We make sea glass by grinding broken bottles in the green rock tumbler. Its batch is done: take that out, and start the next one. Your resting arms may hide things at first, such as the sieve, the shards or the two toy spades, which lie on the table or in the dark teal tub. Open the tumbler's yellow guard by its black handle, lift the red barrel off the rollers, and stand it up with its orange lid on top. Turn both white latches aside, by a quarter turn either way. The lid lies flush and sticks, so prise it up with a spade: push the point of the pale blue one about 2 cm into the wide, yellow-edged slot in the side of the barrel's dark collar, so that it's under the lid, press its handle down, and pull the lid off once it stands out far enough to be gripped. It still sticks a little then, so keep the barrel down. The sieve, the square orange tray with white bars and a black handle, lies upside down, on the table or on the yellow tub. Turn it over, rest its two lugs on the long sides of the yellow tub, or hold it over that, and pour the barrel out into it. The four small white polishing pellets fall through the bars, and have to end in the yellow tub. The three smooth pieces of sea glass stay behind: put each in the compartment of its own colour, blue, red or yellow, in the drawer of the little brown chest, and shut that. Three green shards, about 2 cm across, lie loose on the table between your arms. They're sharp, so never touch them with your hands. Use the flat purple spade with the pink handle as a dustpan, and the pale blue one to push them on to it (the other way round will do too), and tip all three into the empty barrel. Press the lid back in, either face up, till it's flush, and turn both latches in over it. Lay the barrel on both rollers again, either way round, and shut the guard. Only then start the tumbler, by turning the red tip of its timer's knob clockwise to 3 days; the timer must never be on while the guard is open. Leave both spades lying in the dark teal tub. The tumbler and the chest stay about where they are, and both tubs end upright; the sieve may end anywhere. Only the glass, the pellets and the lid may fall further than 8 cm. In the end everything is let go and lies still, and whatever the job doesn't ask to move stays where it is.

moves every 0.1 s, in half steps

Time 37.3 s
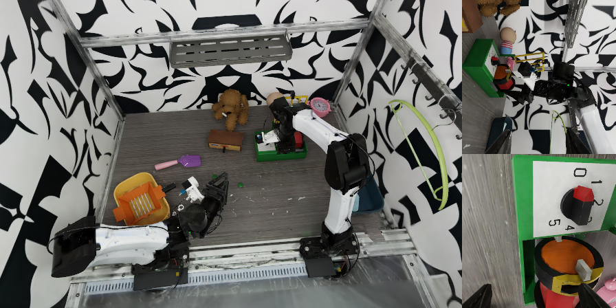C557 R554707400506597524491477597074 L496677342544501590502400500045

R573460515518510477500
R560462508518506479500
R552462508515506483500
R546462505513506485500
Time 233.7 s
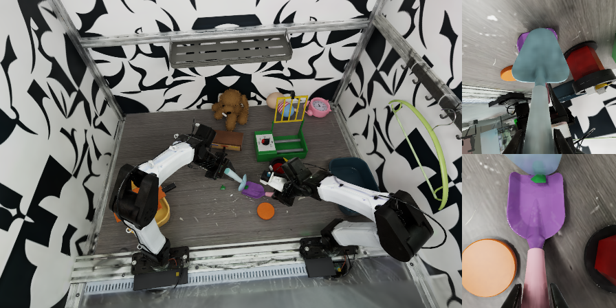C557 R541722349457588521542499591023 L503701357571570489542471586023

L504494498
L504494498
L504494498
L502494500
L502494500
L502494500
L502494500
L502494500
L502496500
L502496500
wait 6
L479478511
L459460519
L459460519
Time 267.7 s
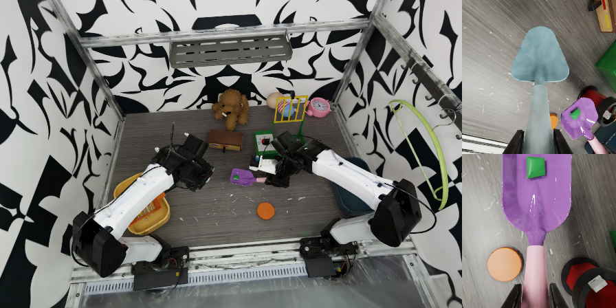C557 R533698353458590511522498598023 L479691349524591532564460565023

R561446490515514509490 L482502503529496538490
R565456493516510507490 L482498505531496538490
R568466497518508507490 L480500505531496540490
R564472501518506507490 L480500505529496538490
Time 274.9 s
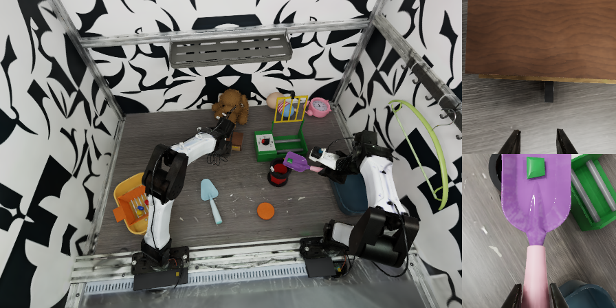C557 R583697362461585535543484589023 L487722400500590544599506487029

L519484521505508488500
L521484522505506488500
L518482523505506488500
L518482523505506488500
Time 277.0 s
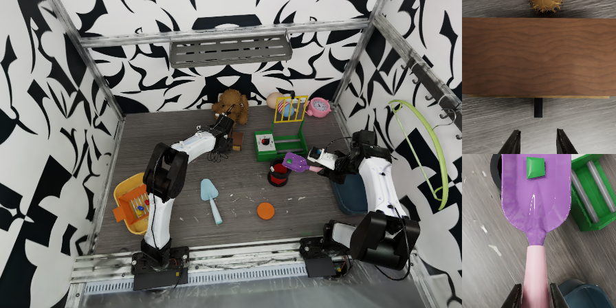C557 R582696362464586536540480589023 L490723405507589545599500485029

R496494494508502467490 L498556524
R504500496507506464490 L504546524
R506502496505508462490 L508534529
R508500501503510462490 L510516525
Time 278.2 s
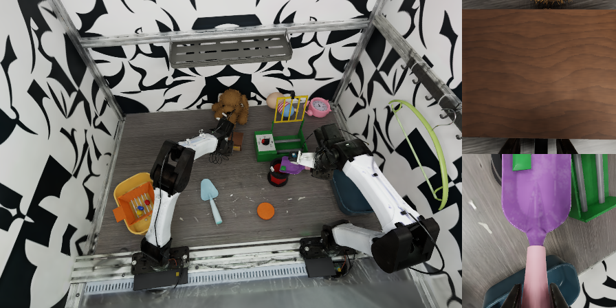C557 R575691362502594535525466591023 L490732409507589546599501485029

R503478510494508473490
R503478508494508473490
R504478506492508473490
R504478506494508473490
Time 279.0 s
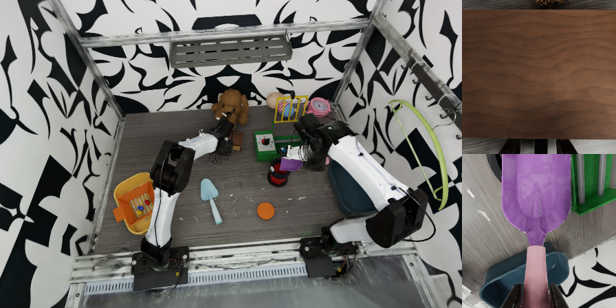C557 R572686364519594528520469593023 L490732409507589546599500484029

R506484504495504480490
R508488503497504484490
R512490503499504486490
R512494501501502488490
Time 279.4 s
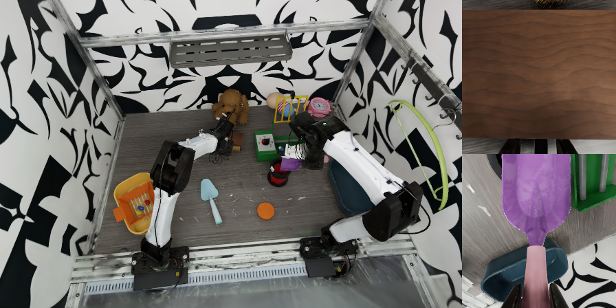C557 R572685364523594526520470593023 L490732409507589546599500484029

R510494503501502490490
R508494503503502492490
R508494505503502492490
R506496504503500492490
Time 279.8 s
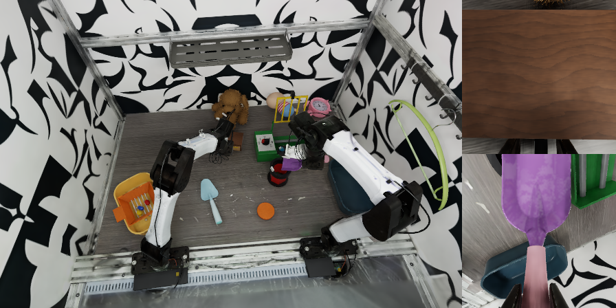C557 R572684364525593526520469593023 L490732409507589546599500484029

R504496504
hold
hold
hold
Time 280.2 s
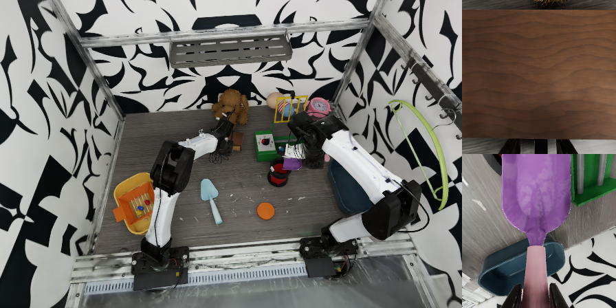C557 R573684365527592526519468593023 L490732409507589546599500484029

hold
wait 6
L500500498500500500495
L500500498500500500495
L500502498500500500494
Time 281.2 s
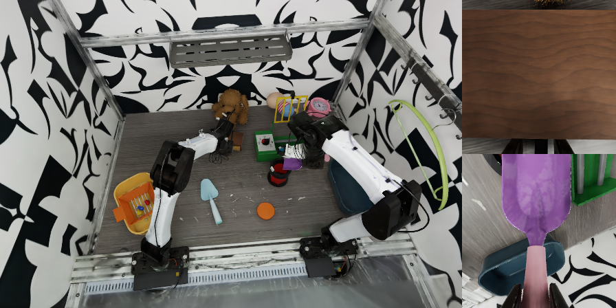C557 R573684365528592526519468593023 L490732409507589546599500484024

L500502498500500500494
L500500498500500500494
L500500498500500500494
L500502498498500500494
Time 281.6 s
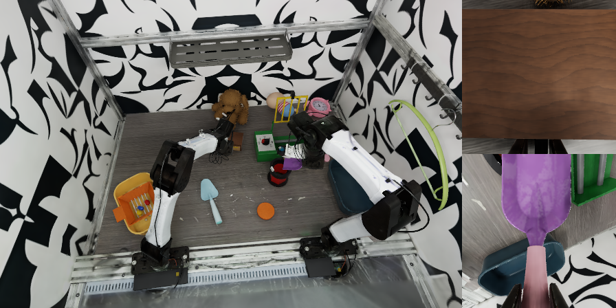C557 R573684365528592526519468593023 L490732409507589546599500484015

L500500498500500500494
L500500500500498500495
L498500500500498502495
L496500500500498502495
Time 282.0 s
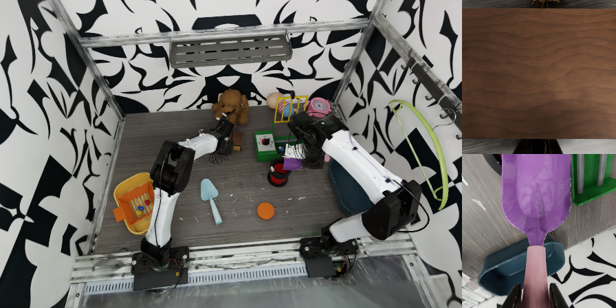C557 R573684365528592526519468593023 L491732409508589545599500484010

L496500500500498502495
L496500500500498502495
L493500479500498502507
L491500457
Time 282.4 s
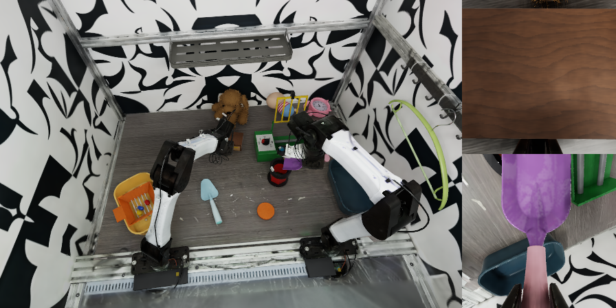C557 R573684365528592526519468593023 L491732409508588547599500484010

L486500437
L485500425
L487500435
L488498447
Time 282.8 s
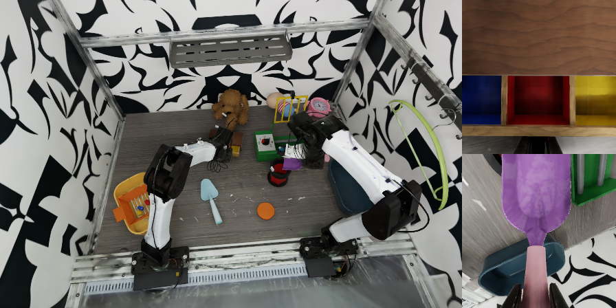C557 R573684365527593526519468593023 L489732400507588547599500484010

L489498455
L491498457
L492498467
L494496475
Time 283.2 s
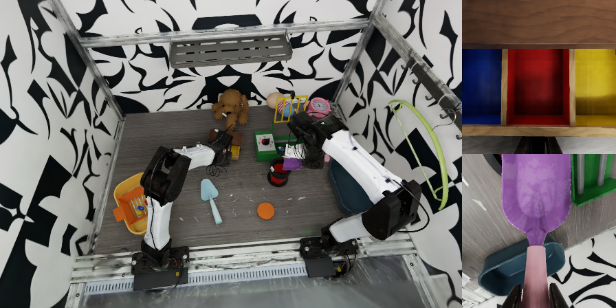C557 R573684365527593526519468593023 L489732396507588547599501484010

L493496481
L493496481
L493496481
L493496481
L495496486494498502521
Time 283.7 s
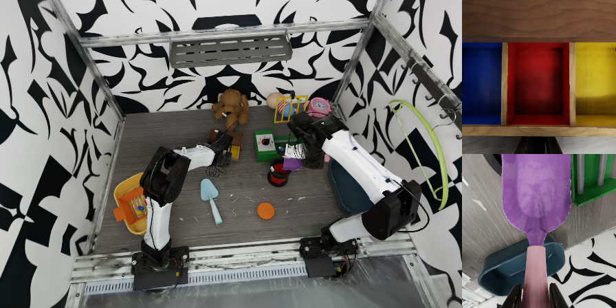C557 R573684365527593526519468593023 L488733394507588546599501484014

L495498490496498502521
L498494498498500500513
L505488508
L509484515506502496500
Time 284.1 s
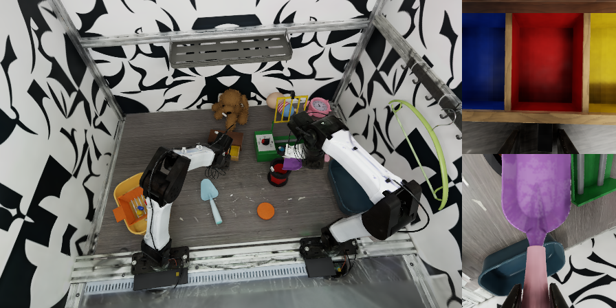C557 R573684365527593526519468593023 L487734392504590542599502485030

L509484515508502497500
L506452502508502497500
L503420492506502496500
L478398470502510500500
L455396451494518504500
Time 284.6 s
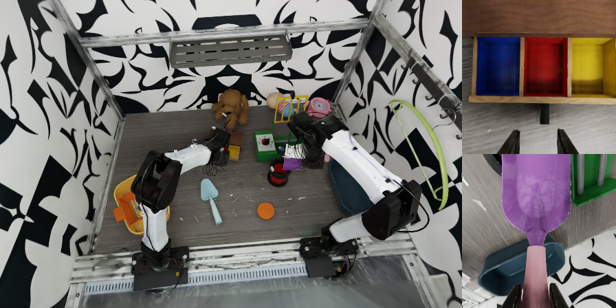C557 R573684365527593526519468593023 L486721391507588547599501484030

L436426439485524509500
L427464433479528513500
L427494425473534516500
L452514436475530512500
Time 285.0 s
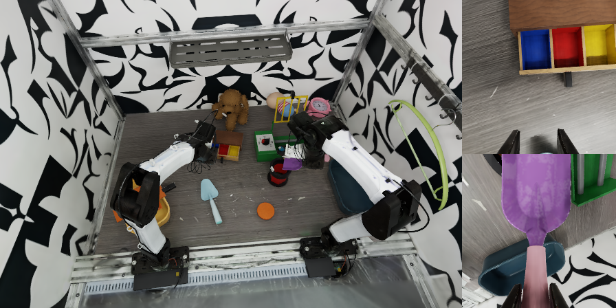C557 R573684365527593526519468593023 L474710384507590543597504476030

L454510439477532510500
L450508438479532509500
L437504433479534509500
L454504447483530507500
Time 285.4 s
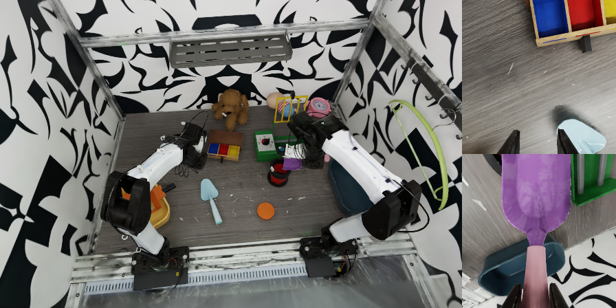C557 R573684365527593526519468593023 L464708377506593536594507466030

L456508447483532507500
L454514443481536507500
L439516433477536508500
L456512447482530505500
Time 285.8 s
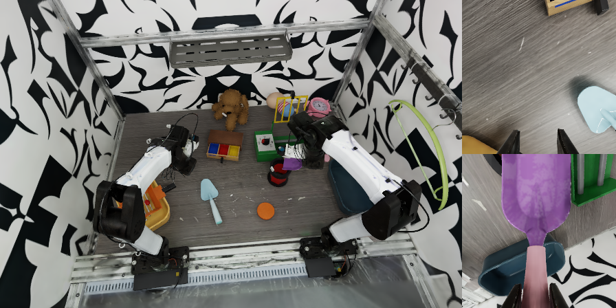C557 R573684365527593526519468593023 L454708370506595529589509455030

L458512445482534505505
L454514439480536505505
L441516432477538506500
L460512445482532503500
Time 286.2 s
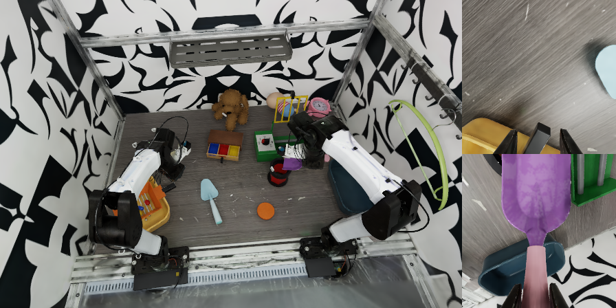C557 R573684365527593526519468593023 L444708363504597523583510445034

L462514443482534503500
L456514441480536503500
L443514432478536504500
L462512445482532501500
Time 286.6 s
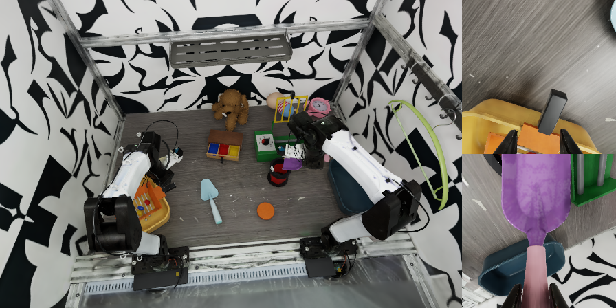C557 R573684365527593526519468593023 L434708357502599516576509435034

L464512443480534501500
L460514441480536501500
L452514438480534501500
L460512443480532501500
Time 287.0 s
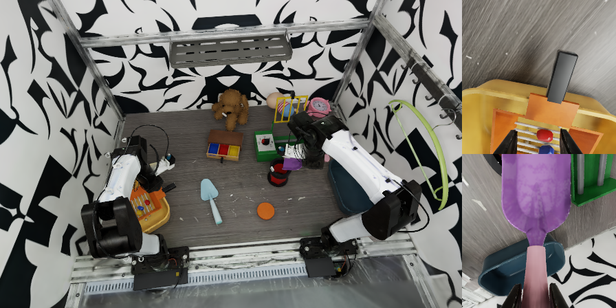C557 R573684365527593526519468593023 L425708351501599511568508427034

L469510450482530501500
L477508456484528501500
L481508461486524499500
L486508465486520499500
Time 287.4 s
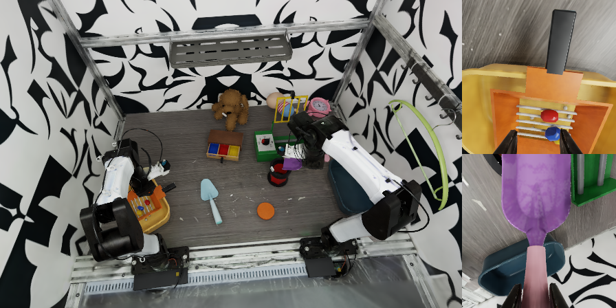C557 R573684365527593526519468593023 L420708347499600508560507421034

L490510467486516497500
L492510469486514497500
L494510472486514497500
L494510472488512497500
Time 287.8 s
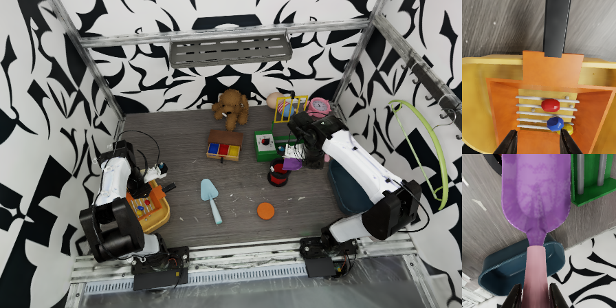C557 R573684365527593526519468593023 L417708344497600505556506418034

L496508472488512495500
L500508476488510495500
L505508480490508495500
L509510483490506493500
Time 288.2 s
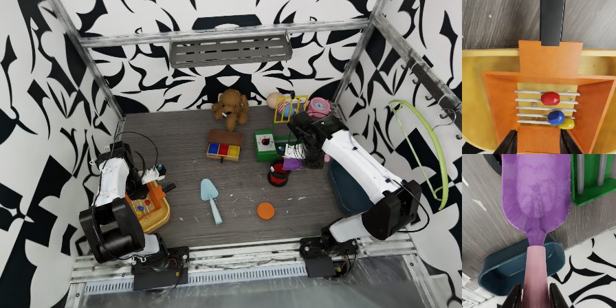C557 R573684365527593526519468593023 L415708343497600504554505416034

L509508485490504493500
L509508485490504493500
L511510485490504493500
L509508487492504493500
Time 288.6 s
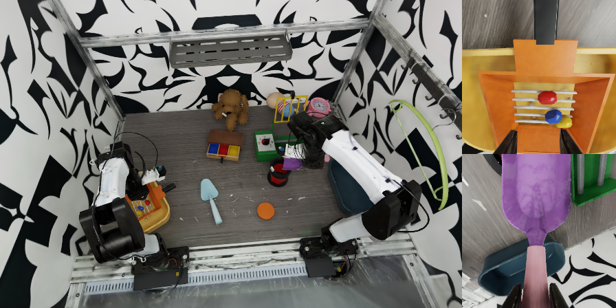C557 R573684365527593526519468593023 L416708342497600503553504415034

L509508491494502496500
L506508494496500496500
L506506498
L504504500
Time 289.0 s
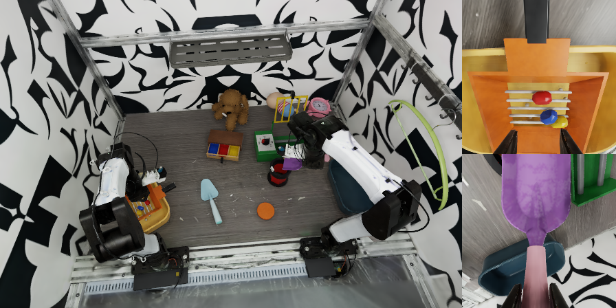C557 R573684365527593526519468593023 L416709341498600501553501415034

L504502500
hold
hold
hold
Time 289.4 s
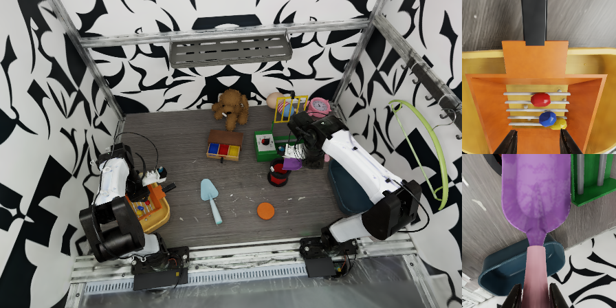C557 R573684365527593526519468593023 L417709341499600500553501415034

hold
R500498500501498510490 L498528502
R498494500505494520490 L496556502
R498490500506490528490 L496566504
R500488496508488533490 L491558513
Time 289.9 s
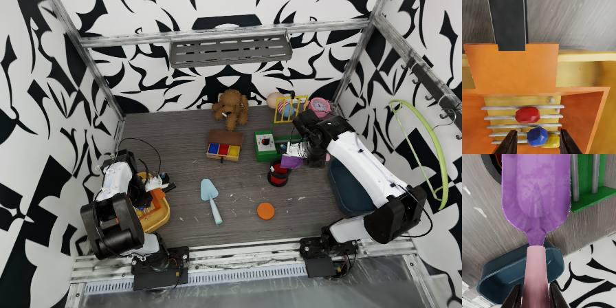C557 R572682365518594529520467592023 L418717338501600496553496415034

R496492494506486532490 L488544523510498505500
R492498495506484534490 L488538525510498505500
R513508517506494530490 L491528519508498503500
R536516537508504527490 L493518512
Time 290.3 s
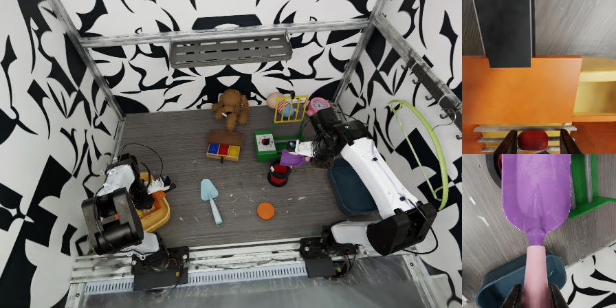C557 R575681365504595532524468592023 L417723339500600498553498415034

R533516540507506519490 L493504516506500502500
R539522539507512517490 L493502514506500502500
R547528537507518515490 L493502514506500502500
R548532531505520514490 L493502514506500502500
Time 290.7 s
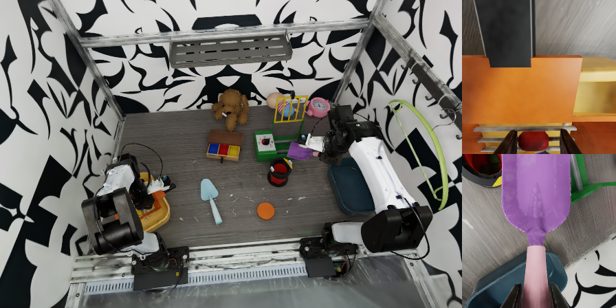C557 R584683371502594535536467587023 L417723339501600498553498415035

R558536526507528513490 L493502512
R561536520509530515490 L493502510
R545528513507524513490 L495502510
R552526506511528513490 L495502508
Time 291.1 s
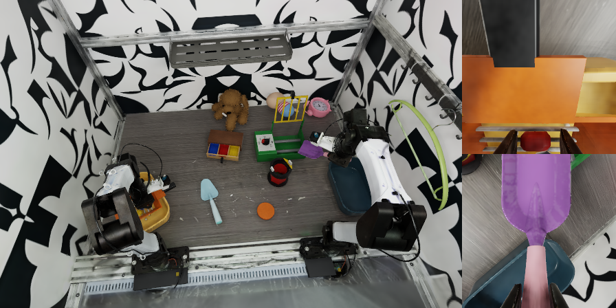C557 R595688373504593536550467580023 L417723340500600500553499415035

R556526502513534515490 L498502504
R569534491513542517490
R577532489515548517490
R573530489517546517490
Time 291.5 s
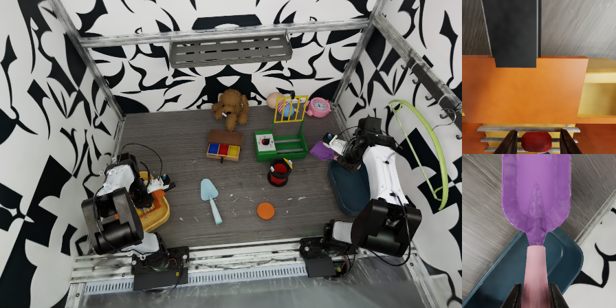C557 R607694370507592537568468566023 L416723341500600500553500415035

R571530487519546515490
R570528479519546515490
R566526473519544515490
R543516483517532511490
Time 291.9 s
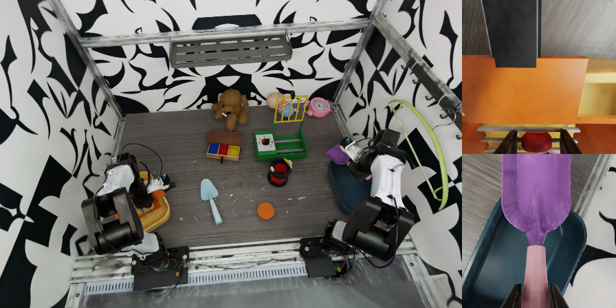C557 R619700365511591539584470545023 L416723341500600500553500415035

R536514476515528511490
R530516470515526511490
R533518462513528511490
R524514472511520509490
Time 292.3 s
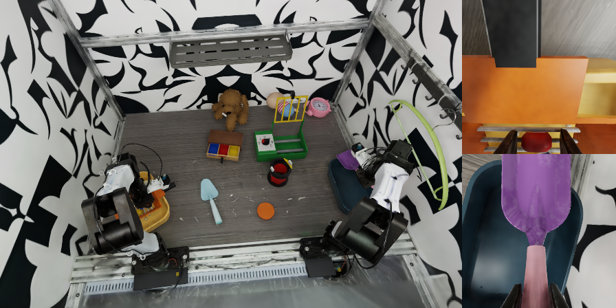C557 R625703359514590540591472531023 L416723341500600500553500415035

R514508479512514507490
R507506480512510507490
R506508476510510505490
R503508480508508505490
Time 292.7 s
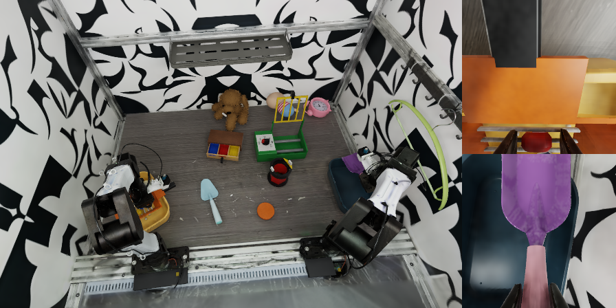C557 R628703355515590542593473523023 L416723341500600500553500415035

R501508484508506505490
R501506486508504505490
R501508486508504505490
R501508486506502502490
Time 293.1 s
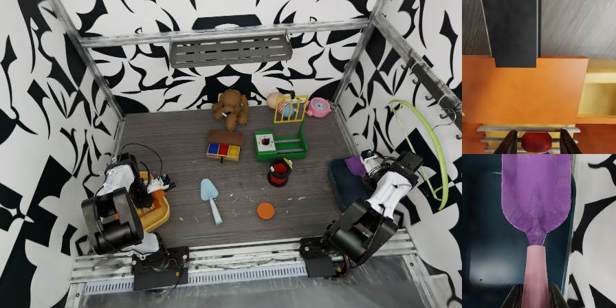C557 R629704352516589542595474519023 L416723341500600500553500415035

R499508486506502502490
R499506492506500502490
R496504498506498502490
R494504500506498502490
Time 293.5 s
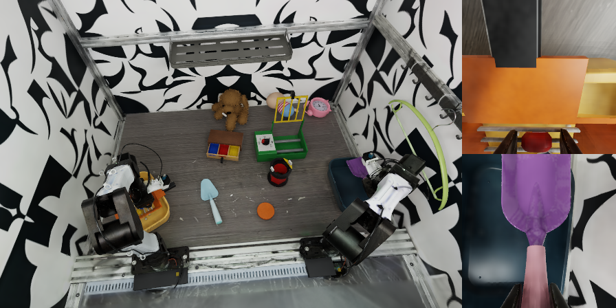C557 R630704350517589542595474518023 L416723341500600500553500415035

R494504502506498502490
R494504500
R494504500
R496504502
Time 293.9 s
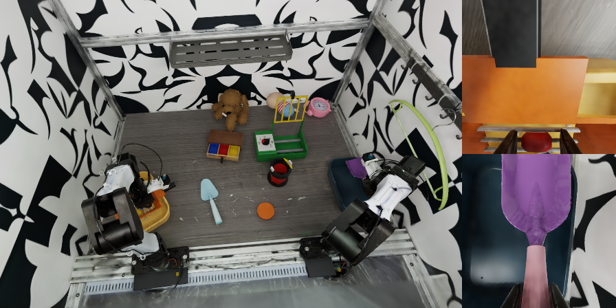C557 R629705350516589543595475518023 L416723341500600500553500415035

hold
hold
hold
hold
